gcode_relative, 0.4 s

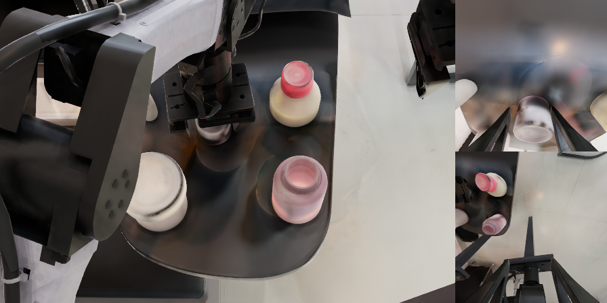R 209 -265 833, -1 0 -100, -18 -98 0, 60. L 347 -54 622, -3 3 -100, -16 -99 -3, 58. Camera -5 9 1328, 40 -9 -91, -32 -95 -5

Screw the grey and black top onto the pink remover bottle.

T1 G91 G1 X0.0 Y0.0 Z0.0 A0.0 B0.0 C0.0 S60.7
T2 G91 G1 X6.3 Y-3.5 Z55.5 A-1.3 B-1.0 C0.5 S59.1
